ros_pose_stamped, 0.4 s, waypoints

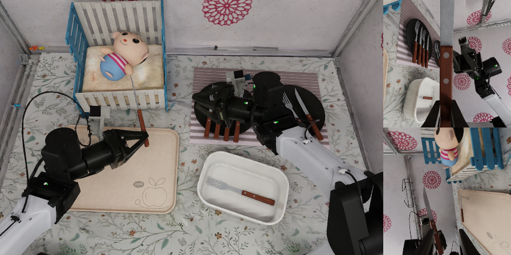R 411 -41 212, 38 88 -29, -13 -26 -96, 32. L 305 99 215, 53 -82 -23, -3 -29 96, 14. Camera 5 0 858, 45 -3 -89, -1 -100 3
right_pose: {position: {x: 0.4106, y: -0.0407, z: 0.2117}, orientation: {x: -0.784, y: 0.168, z: -0.117, w: 0.586}}
right_gripper: {position: 0.0321}
left_pose: {position: {x: 0.3048, y: 0.0994, z: 0.2154}, orientation: {x: 0.769, y: 0.150, z: 0.229, w: 0.577}}
left_gripper: {position: 0.0140}

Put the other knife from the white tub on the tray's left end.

right_pose: {position: {x: 0.4638, y: -0.0804, z: 0.1424}, orientation: {x: -0.899, y: 0.212, z: -0.162, w: 0.348}}
right_gripper: {position: 0.0331}
left_pose: {position: {x: 0.3284, y: 0.1848, z: 0.1653}, orientation: {x: 0.866, y: 0.152, z: 0.307, w: 0.364}}
left_gripper: {position: 0.0000}
